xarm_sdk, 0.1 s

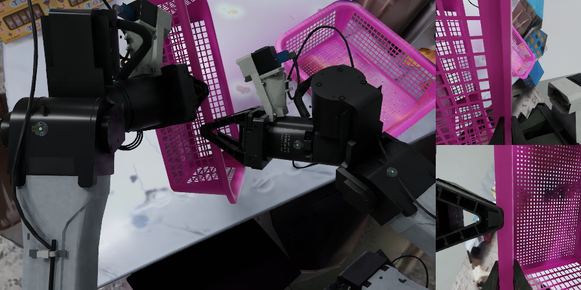R 298 -105 333, 72 64 -27, 32 -64 -70, 14. L 337 -111 375, 15 -80 -59, -59 -55 59, 9. Camera 67 31 818, 38 -24 -89, -54 -84 0
right.set_servo_cartesian([298.1, -105.0, 333.1, -111.0, -41.8, -33.7])
right.set_gripper_position(133)
left.set_servo_cartesian([337.0, -111.3, 374.8, 134.5, -33.5, -17.7])
left.set_gripper_position(82)

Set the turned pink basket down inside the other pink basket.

right.set_servo_cartesian([298.8, -109.7, 338.9, -114.1, -42.3, -31.6])
right.set_gripper_position(0)
left.set_servo_cartesian([334.6, -97.6, 386.1, 134.4, -34.1, -17.7])
left.set_gripper_position(333)
